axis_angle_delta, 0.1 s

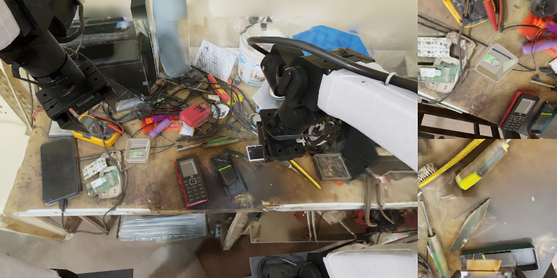R 250 -165 94, 6 7 -100, -100 -7 -7, 35. L 300 165 173, 3 -17 -99, 56 -82 15, 56. Camera 6 0 578, 50 -8 -86, -9 -100 4

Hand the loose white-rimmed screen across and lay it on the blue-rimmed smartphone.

right position: 5.6 6.8 3.3; rotation: 0.90 -0.41 -0.14 10.0; gripper: 3.2
left position: 2.2 -8.8 2.9; rotation: -0.34 0.06 0.94 28.5; gripper: 5.6
